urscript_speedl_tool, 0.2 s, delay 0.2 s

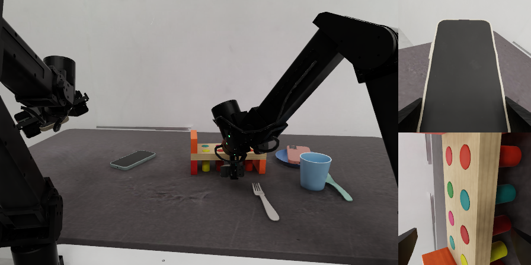R 81 265 765, -3 44 90, 1 90 -44, 88. L -377 166 713, -52 39 76, 71 -29 64, 75. Camera 346, 0 27 96, 100 0 0

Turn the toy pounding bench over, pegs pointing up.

speedl(in_tool([-0.002, -0.001, -0.002, 0.00, 0.00, 0.00]), a=5) # right
rq_move(0) # right
speedl(in_tool([0.016, -0.024, 0.012, 0.04, 0.01, -0.05]), a=5) # left
rq_move(157) # left
